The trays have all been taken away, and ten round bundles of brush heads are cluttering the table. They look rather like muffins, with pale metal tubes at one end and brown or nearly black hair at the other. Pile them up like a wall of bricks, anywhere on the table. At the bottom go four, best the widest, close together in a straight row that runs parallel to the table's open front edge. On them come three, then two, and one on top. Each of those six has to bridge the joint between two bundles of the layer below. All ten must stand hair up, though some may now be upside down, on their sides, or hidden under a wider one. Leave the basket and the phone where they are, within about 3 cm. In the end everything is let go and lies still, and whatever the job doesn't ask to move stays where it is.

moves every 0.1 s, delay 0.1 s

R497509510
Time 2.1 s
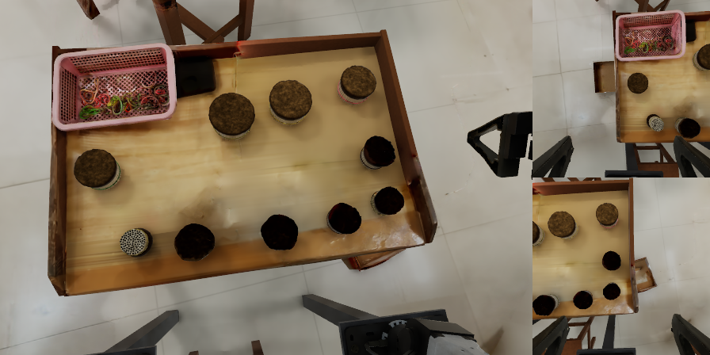C574 R581582286498588547599497510093 L424580271495588548599501510094

R495517519498500500500
R492526529
R491529536498500500500
R491529538
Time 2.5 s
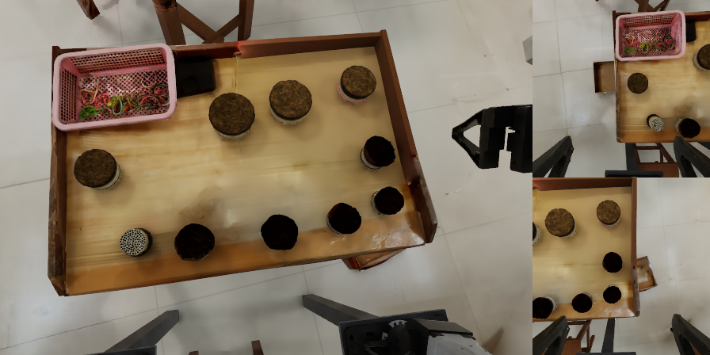C574 R579588290497590544599497512093 L424580271495588548599501510094

R495517529
R495516529501502501500
R494518531
R491526536499501501500
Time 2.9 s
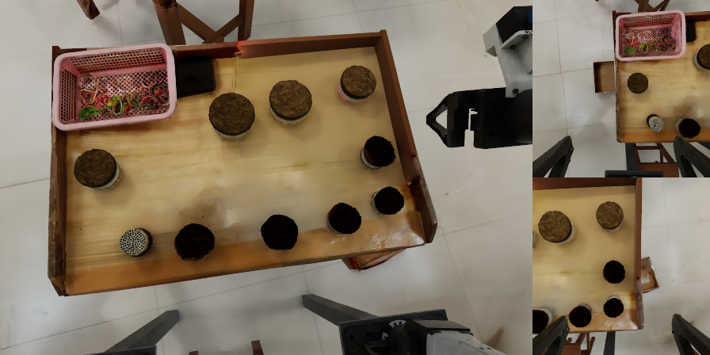C574 R577596299497590543599498512093 L424580271495588548599501510094

R492521527
R493521527
R492521529500501500500
R490526534
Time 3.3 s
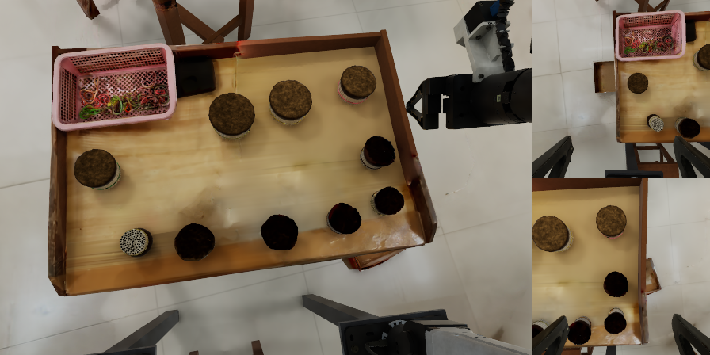C574 R575603307497591541599498513093 L424580271495588548599501510094

R492522527
R493520528500501500500
R493518530500501500500
R491524536
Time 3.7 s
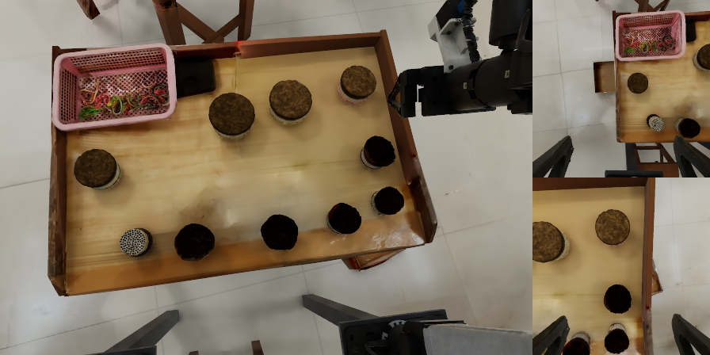C574 R573611315497593538599498513093 L424580271495588548599501510094

R492517529
R492515529501501501500
R491513532
R490519539501501501500
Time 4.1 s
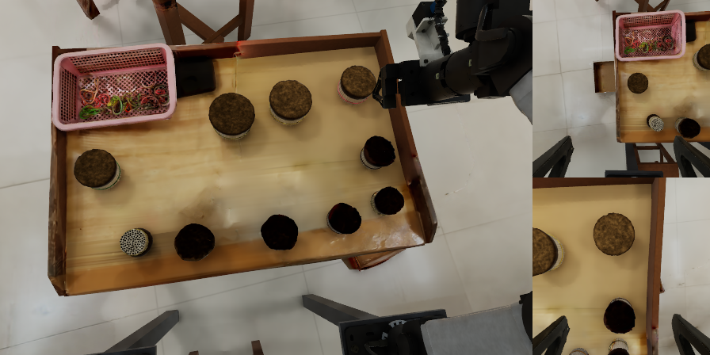C574 R571620323497594535599499513093 L424580271495588548599501510094

R491517529
R491519528
R491518529500501500500
R490519535
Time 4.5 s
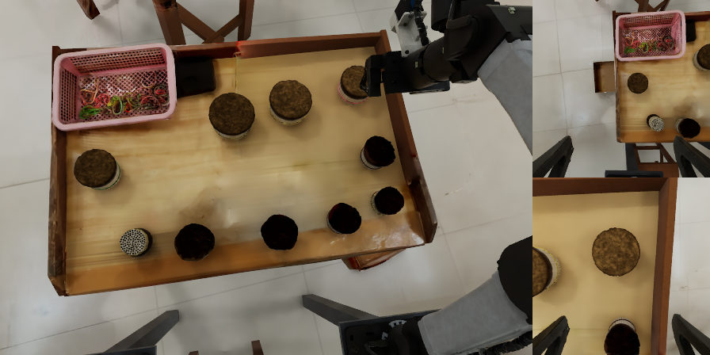C574 R569627331496594533599499514093 L424580271495588548599501510094

R492518528500501500500
R494519520
R495515516499501500500
R495512517
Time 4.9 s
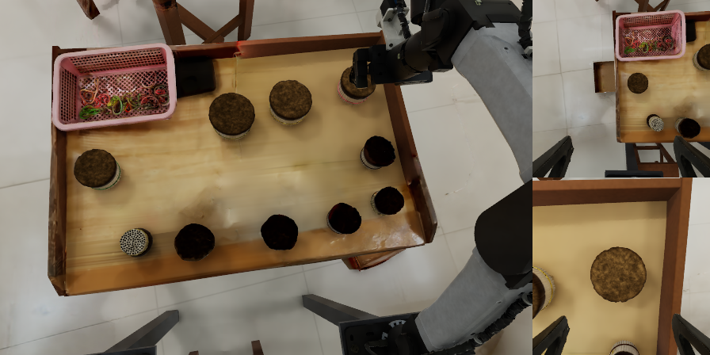C574 R567634339497595532599499514093 L424580271495588548599501510094

R494512516
R494512513
R495510511500501501500
R496508511
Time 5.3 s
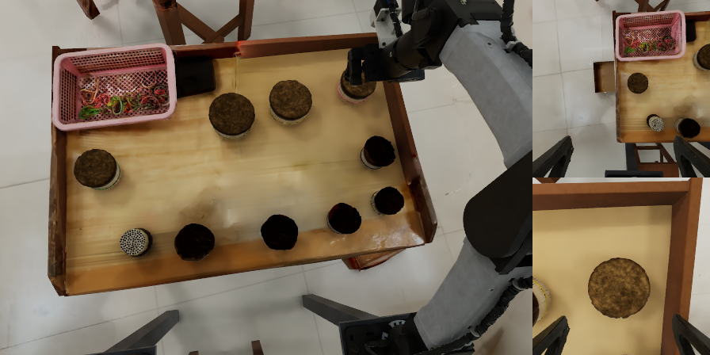C574 R567638342497595531599499514093 L424580271495588548599501510094

R496507511
R496507510500500501500
R495508510
R496507508
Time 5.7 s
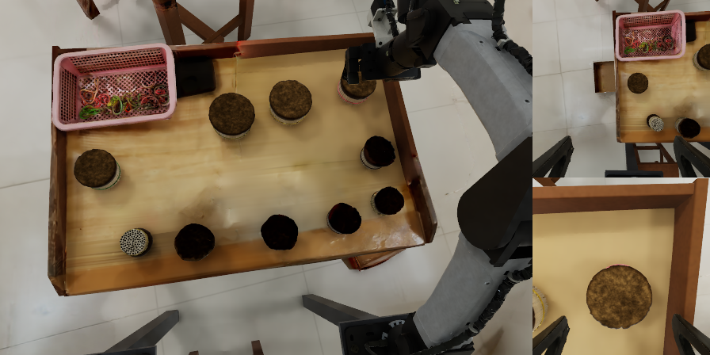C574 R566640344497595531599499514093 L424580271495588548599501510094

R496505506
R496502504
R497501505
R497501505
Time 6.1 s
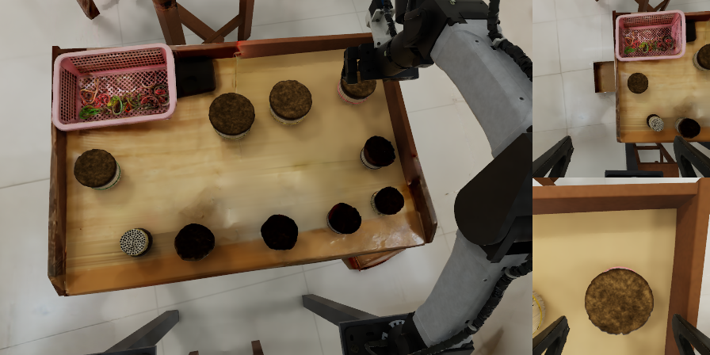C574 R566641344497595531599499514093 L424580271495588548599501510094

R497501504
R497502503
R497502501
R498502500
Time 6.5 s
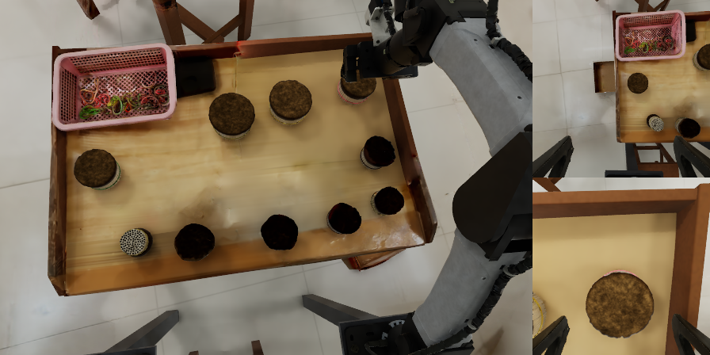C574 R566641346497595532599499514093 L424580271495588548599501510094

hold
hold
hold
R501512499
R502524498
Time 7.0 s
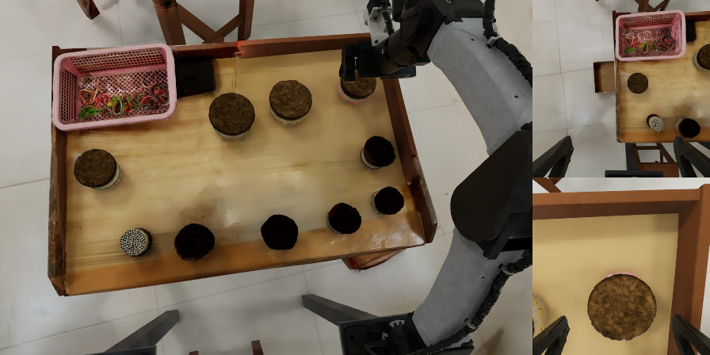C574 R565641346496595532599499513093 L424580271495588548599501510094

R502533498
R502538497
R501529501
R501522502
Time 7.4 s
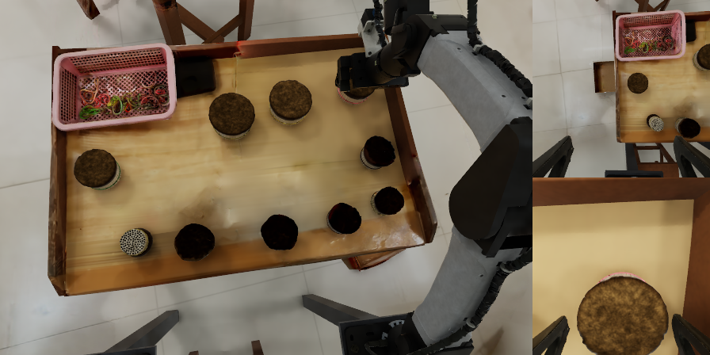C574 R566650345497595530599499513093 L424580271495588548599501510094

R501512502
R502507501
R502506499
R502506498
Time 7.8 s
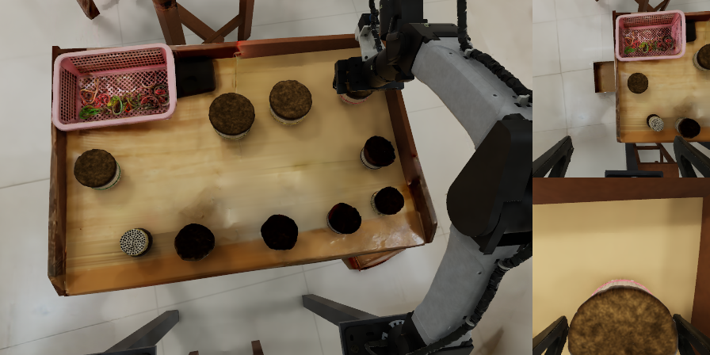C574 R565653346496595532599499513093 L424580271495588548599501510094

R502507497
R502507496
R502506496
R501504497
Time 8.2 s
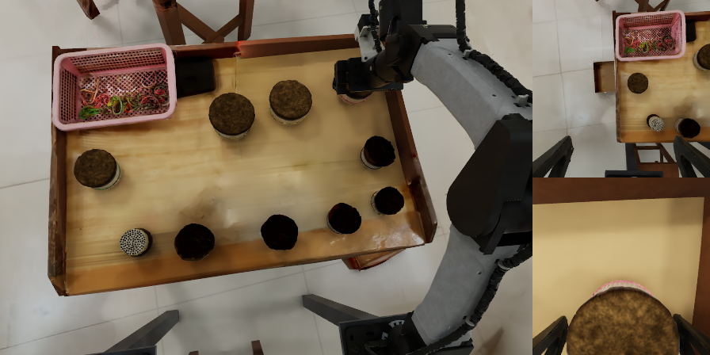C574 R565653346496595532599499513093 L424580271495588548599501510094

R500501499499500500460
R500500500500500500460
R500500500500500500473
R500500500500500500481
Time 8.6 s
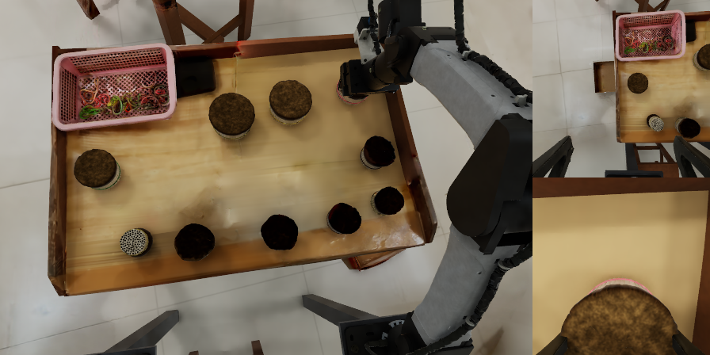C574 R566654345496595531599499513066 L424580271495588548599501510094

R500500500500500500481
R500500500500500500481
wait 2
R500488500501500500490
R500476500503500500490
R499463500503499500490
R499451499503497500490
R492441493503493500490
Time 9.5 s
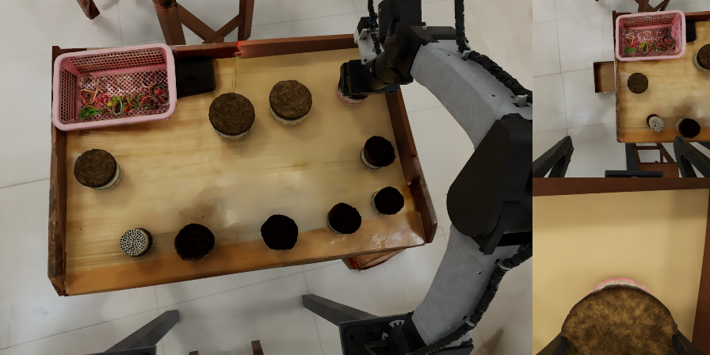C574 R566654345497595530599499514066 L424580271495588548599501510094

R484434489505490500490
R478432483506487501490
R469442478506486501490 L501506503
R464455473506485501490 L502513505499500500500
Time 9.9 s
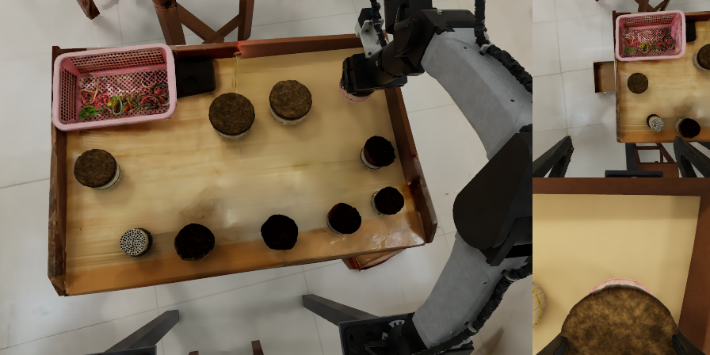C574 R562643341495596529598499521066 L424580271495588548599501510094

R463470467504485501490 L503518508
R474479475503489501490 L503512507
R475480479504490501490 L503514511501499500500
R473479480506489502490 L504520514501498500500
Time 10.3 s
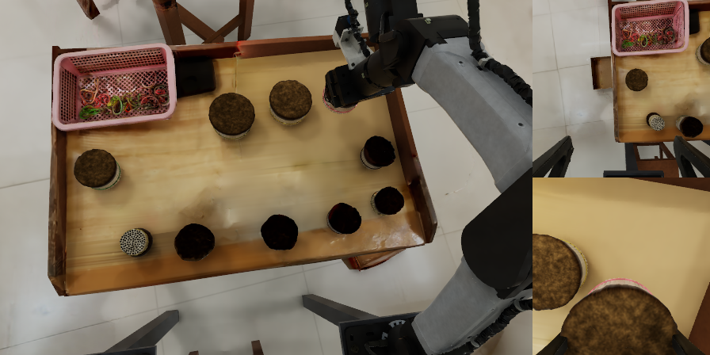C574 R552639331491596526594500533066 L425587272496590544600500509094

R469478475506488502490 L506528516
R473475483507490502490 L504521513501498500500
R471475484508489503490 L502519515502498501500
R471478482508489503490 L502520518502497501500
